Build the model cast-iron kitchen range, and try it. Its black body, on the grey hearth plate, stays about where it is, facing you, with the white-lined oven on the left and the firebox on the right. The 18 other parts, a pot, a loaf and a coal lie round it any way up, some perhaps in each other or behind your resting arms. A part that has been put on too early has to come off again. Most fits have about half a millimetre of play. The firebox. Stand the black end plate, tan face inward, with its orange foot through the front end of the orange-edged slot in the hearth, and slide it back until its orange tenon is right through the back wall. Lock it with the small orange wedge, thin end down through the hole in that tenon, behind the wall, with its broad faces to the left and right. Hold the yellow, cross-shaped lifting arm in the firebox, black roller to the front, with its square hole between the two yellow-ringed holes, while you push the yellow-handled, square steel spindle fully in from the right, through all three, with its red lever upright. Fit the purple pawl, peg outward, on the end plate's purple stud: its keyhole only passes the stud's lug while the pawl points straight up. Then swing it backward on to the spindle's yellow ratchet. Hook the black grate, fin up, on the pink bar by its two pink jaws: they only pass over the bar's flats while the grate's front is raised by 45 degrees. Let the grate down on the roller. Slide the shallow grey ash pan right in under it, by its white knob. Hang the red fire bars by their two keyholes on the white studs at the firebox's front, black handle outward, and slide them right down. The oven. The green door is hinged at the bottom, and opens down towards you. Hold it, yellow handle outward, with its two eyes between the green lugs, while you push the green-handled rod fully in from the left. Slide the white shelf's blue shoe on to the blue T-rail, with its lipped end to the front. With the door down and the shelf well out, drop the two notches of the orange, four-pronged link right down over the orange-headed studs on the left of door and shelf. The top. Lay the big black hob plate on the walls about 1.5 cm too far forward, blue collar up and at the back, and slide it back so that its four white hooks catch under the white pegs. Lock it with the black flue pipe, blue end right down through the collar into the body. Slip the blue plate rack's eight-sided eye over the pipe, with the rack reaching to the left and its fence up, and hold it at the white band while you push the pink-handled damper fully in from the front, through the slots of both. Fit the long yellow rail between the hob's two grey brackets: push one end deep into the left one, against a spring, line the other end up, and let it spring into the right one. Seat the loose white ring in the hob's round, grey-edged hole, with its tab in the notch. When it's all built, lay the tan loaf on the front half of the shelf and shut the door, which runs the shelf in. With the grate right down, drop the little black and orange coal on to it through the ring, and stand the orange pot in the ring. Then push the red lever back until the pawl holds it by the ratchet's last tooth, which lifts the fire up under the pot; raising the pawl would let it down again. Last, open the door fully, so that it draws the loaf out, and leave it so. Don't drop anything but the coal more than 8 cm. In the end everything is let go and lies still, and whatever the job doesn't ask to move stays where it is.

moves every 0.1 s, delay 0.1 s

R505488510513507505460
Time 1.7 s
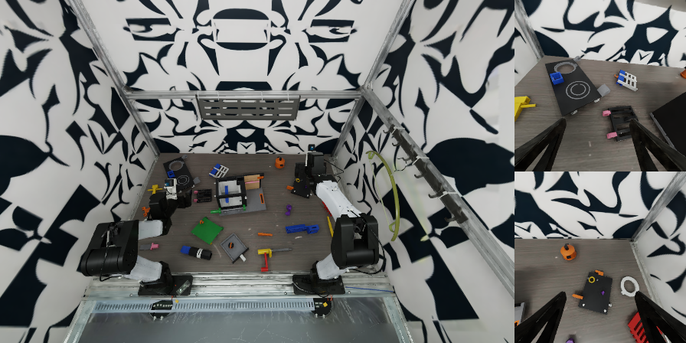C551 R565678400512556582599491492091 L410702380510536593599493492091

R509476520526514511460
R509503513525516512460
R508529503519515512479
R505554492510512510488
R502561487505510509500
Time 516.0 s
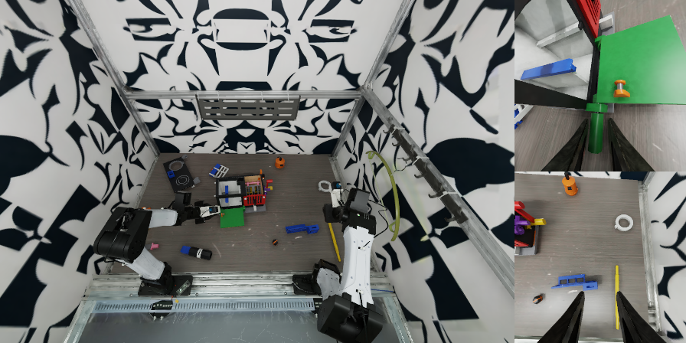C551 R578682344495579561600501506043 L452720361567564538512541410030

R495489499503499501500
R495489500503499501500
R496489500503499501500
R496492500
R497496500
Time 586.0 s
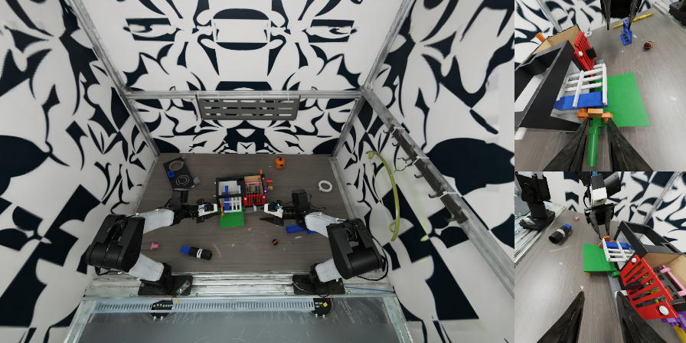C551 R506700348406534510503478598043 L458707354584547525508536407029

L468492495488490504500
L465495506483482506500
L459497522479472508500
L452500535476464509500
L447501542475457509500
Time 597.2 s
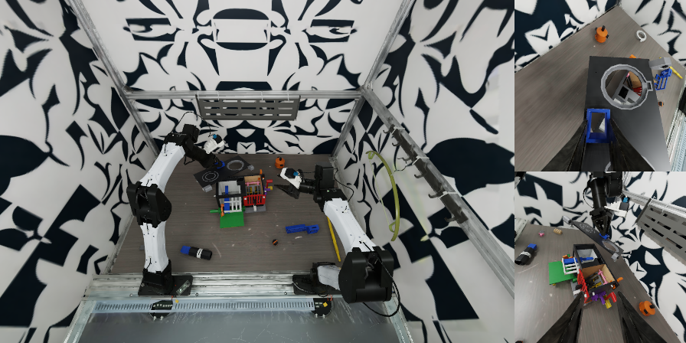C551 R522661366412529539531471591043 L460674398562575521554479418030

L542484479514528495490
L537483482514525494490
L534483483514523494490
L531484485513521493490
L529484486512519493490
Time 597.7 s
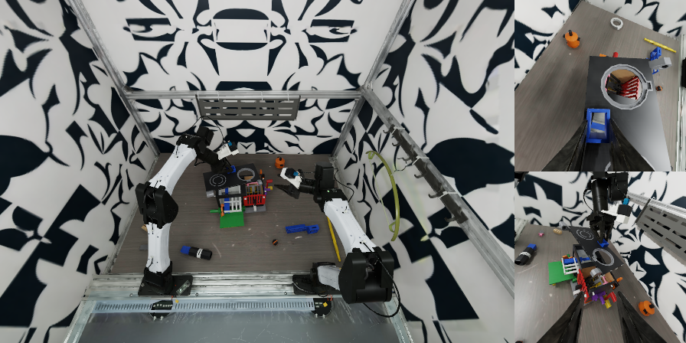C551 R522660366413529539531471590043 L473674391564576512528491404030

L528485489512517492490
L527485492511515492490
L523490494509511491490
L518494495507509491490
L512501492503506492490
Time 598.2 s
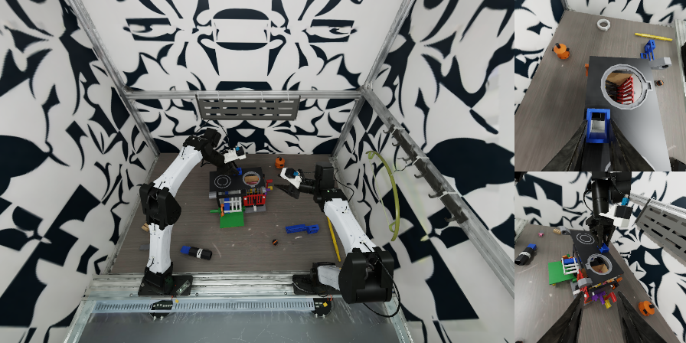C551 R522660366413529539531471590043 L480676389565575509513500401030

L508499489501505493490
L508489490502505492490
L508480492504505492490
L506478491504504493490
L506478491503504493490
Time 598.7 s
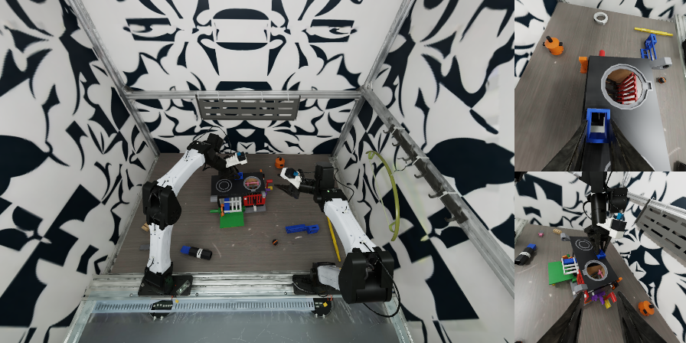C551 R522660366413528539531471590043 L481682388565575506512498401030

L506478491503504493490
L506478491503504493490
L506479491503503493490
L506480493503503493490
L505484497503502495490
L504491501502501496490
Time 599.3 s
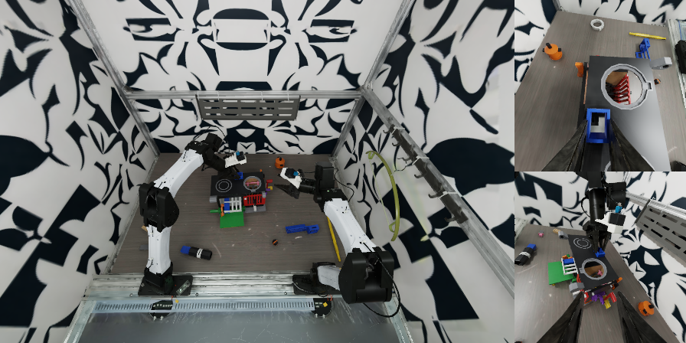C551 R522660366413528539531470590043 L482678385569573505509499400030

L502499502
L501502503
L500503502
L500503501
L499504501
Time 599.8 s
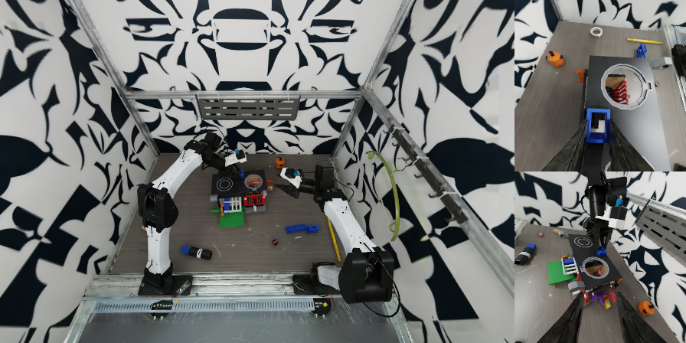C551 R522660366413528539531470590043 L483676386571570506508501400030

L499504501
L499504500
L499504500
L499504500
L499503501
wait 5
L499504501499499502490
L499507501499499503490
L499509501499499503490
L499512502499498504490
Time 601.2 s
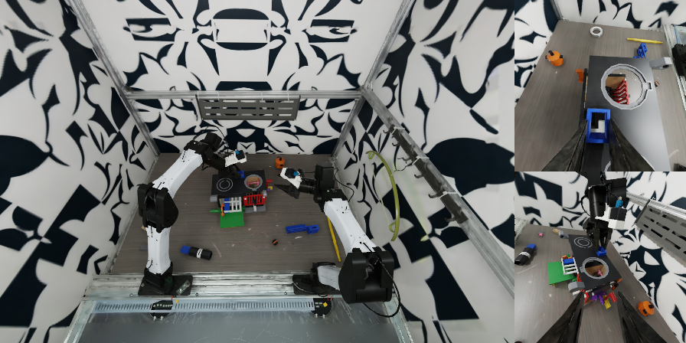C551 R522660366413528539531470590043 L483676386571570506508500400030

L499515502499498505490
L499516501499498505490
L500513501499499504490
L500510502499499503490
L500507502
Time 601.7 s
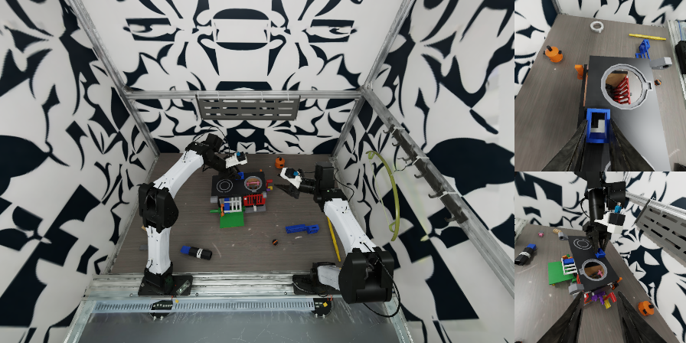C551 R522660366413528539531470590043 L482679386569572506509500400030

L500506502
L500507502
L500506502
L500506502
L500505501
L500502501
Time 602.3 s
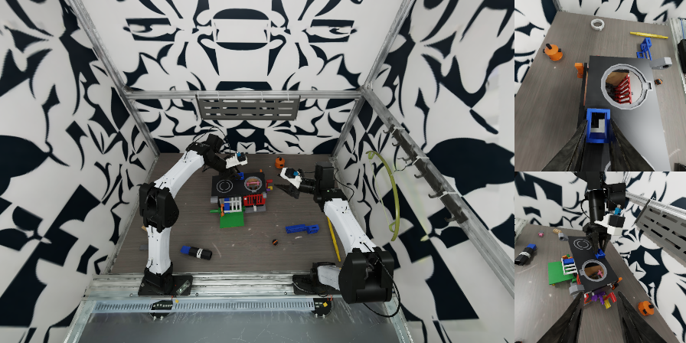C551 R522660366413528539531470590043 L482680386568573506510500400030

hold
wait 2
L501500500
L501500500502500499490
hold
hold
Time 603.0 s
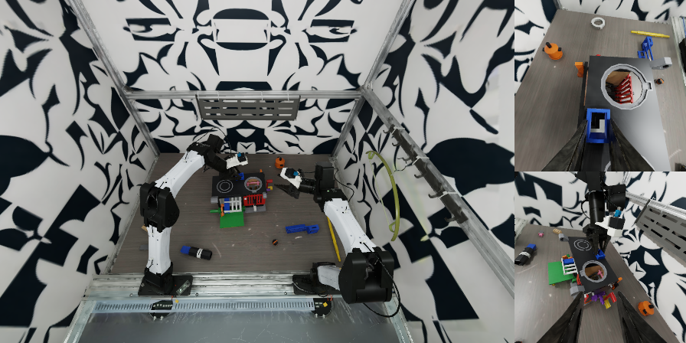C551 R522660366413528539531470590043 L483681386567574507510500400030

L499498499
L499497499
L499497498
L499496498
L499494498
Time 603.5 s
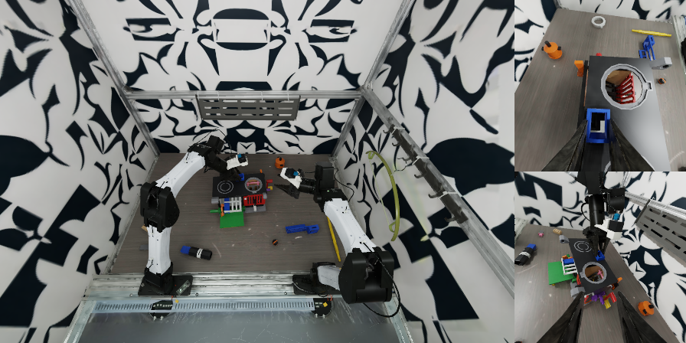C551 R522660366413528539531470590043 L483682386567574507510500400030

L499493499
L499493499
L499493499
L500495499
L500497499
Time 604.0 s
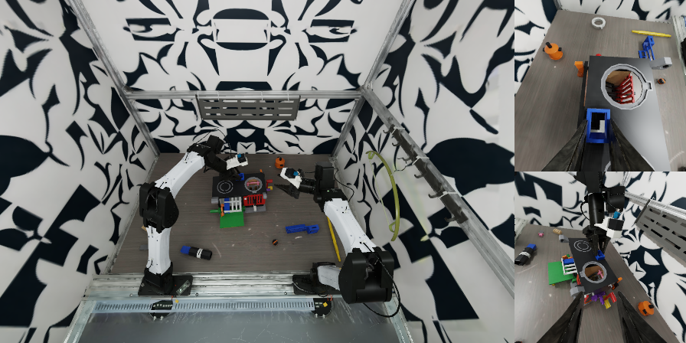C551 R522660366413528539531470590043 L483681386568573507510501400030

hold
hold
hold
L500502500
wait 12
L500504500
L500506500499500501490
L500507500
L500506501
